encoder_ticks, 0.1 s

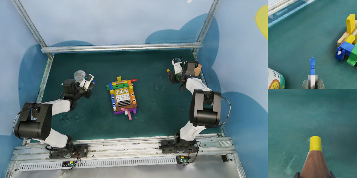R joints -9 91 53 -9 -21 -12, 417 -314 123, 69 25 -69, 24 -97 -11, 34. L joints -7 86 29 28 21 24, 378 196 110, 77 -46 -45, -59 -79 -20, 11. Camera -196 -40 946, 54 -3 -84, -5 -100 0
1945,3081,2654,1941,1811,1909,34,1966,3030,2381,2371,2290,2317,11

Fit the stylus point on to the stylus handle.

2046,3048,2753,1719,1728,1876,23,1923,3012,2416,2454,2455,2497,0
